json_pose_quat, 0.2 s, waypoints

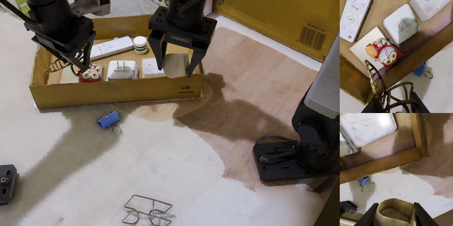R 146 -83 124, -13 15 -98, -38 -92 -9, 51. L 186 99 121, 7 -11 -99, -65 -76 3, 41. Camera -328 -29 566, 64 -6 -77, -9 -100 -1
{"right": {"position": [0.146, -0.083, 0.124], "rotation": [0.061, -0.977, 0.188, 0.079], "gripper": 0.051}, "left": {"position": [0.186, 0.099, 0.121], "rotation": [0.038, 0.936, -0.345, 0.054], "gripper": 0.041}}

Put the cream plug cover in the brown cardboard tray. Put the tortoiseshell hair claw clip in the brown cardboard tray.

{"right": {"position": [0.162, -0.078, 0.135], "rotation": [0.054, -0.986, 0.129, 0.096], "gripper": 0.046}, "left": {"position": [0.220, 0.092, 0.135], "rotation": [0.073, 0.895, -0.434, 0.074], "gripper": 0.035}}
